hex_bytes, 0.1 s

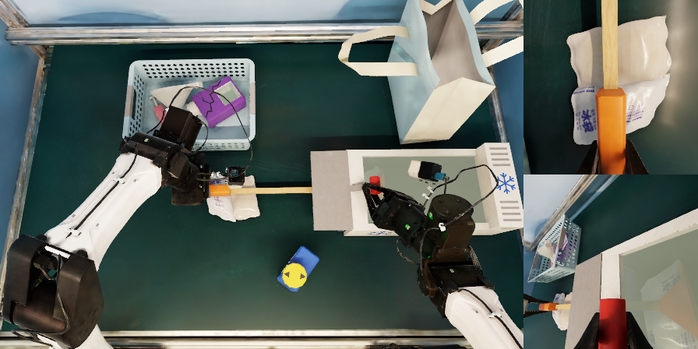R 218 747 193, -45 50 74, 75 67 0, 20. L -133 801 210, 26 96 0, 1 -1 -100, 22. Camera 853, -1 96 29, 100 1 0

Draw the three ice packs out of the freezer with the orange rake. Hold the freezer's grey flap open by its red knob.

800800800800800800FFF75680A7C97F27E77FDFFF
